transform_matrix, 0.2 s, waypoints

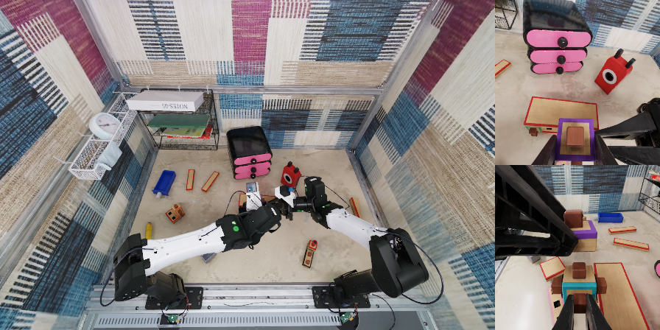R 281 -43 177, 8 96 -26, 100 -9 -2, 13. L 270 1 230, 86 -17 -49, -8 -97 21, 31. Camera -105 47 911, 63 -1 -78, -1 -100 1
right matrix: 0.039 0.996 0.080 0.281 0.253 -0.087 0.964 -0.043 0.967 -0.018 -0.255 0.177; gripper: 0.013
left matrix: 0.511 -0.077 0.856 0.270 0.142 -0.975 -0.173 0.001 0.848 0.210 -0.487 0.230; gripper: 0.031

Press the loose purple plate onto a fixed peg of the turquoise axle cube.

right matrix: 0.008 0.997 0.073 0.279 0.231 -0.073 0.970 -0.040 0.973 0.009 -0.231 0.187; gripper: 0.000
left matrix: 0.483 -0.051 0.874 0.270 0.165 -0.975 -0.148 0.003 0.860 0.216 -0.462 0.232; gripper: 0.000
